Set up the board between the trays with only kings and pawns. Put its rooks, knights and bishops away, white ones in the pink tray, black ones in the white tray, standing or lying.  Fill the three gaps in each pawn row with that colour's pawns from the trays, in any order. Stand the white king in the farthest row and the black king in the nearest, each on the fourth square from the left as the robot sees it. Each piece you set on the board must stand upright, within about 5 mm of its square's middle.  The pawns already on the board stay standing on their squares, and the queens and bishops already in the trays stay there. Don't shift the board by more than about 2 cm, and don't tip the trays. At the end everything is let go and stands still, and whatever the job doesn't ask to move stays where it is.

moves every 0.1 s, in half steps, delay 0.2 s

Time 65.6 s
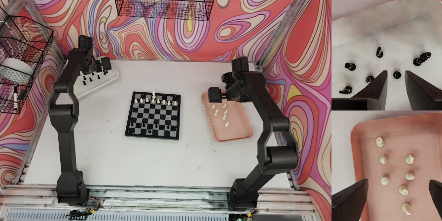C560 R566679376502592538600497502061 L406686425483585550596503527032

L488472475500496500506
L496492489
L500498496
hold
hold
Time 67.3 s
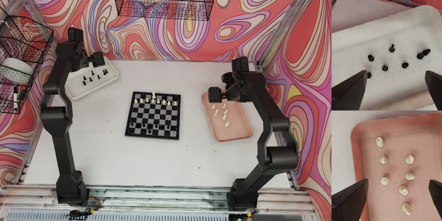C560 R566679376502592539600497502061 L404677420482585549596503529060

done
